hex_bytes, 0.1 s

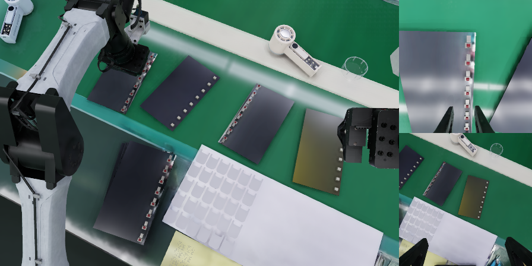R 248 391 159, 2 89 46, 100 -1 -3, 95. L -164 649 432, 6 98 17, 94 0 -35, 28. Camera 699, 0 93 37, 100 0 0

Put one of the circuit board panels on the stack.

8008008008008008000008077FF80A805808800B71
